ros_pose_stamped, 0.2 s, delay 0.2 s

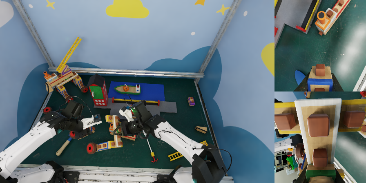R 186 9 181, -9 81 -58, 32 -53 -79, 31. L 213 162 141, 23 -36 -91, -91 -40 -7, 31. Camera -115 -76 901, 62 -1 -78, 3 -100 3
right_pose: {position: {x: 0.1865, y: 0.0089, z: 0.1807}, orientation: {x: -0.873, y: -0.165, z: -0.037, w: 0.457}}
right_gripper: {position: 0.0312}
left_pose: {position: {x: 0.2132, y: 0.1615, z: 0.1410}, orientation: {x: 0.814, y: -0.539, z: 0.198, w: 0.088}}
left_gripper: {position: 0.0312}

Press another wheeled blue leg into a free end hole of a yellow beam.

right_pose: {position: {x: 0.1865, y: 0.0089, z: 0.1807}, orientation: {x: -0.873, y: -0.165, z: -0.036, w: 0.457}}
right_gripper: {position: 0.0000}
left_pose: {position: {x: 0.2192, y: 0.1593, z: 0.1480}, orientation: {x: 0.811, y: -0.538, z: 0.213, w: 0.088}}
left_gripper: {position: 0.0000}
